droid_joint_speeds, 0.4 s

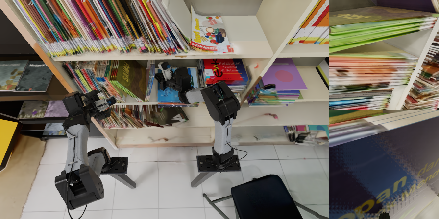R joints 27 114 58 47 -27 0, 442 32 156, 57 81 -13, 81 -58 -7, 0. L joints 18 48 33 -24 33 78, 278 278 168, 79 -31 -53, -61 -39 -69, 92. Camera -199 -5 896, 50 -1 -87, -2 -100 0

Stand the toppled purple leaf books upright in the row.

[0.08, 0.07, 0.14, -0.09, 0.03, 0.01, 1.00, 0.06, 0.08, -0.18, 0.28, 0.26, 0.42, 0.00]
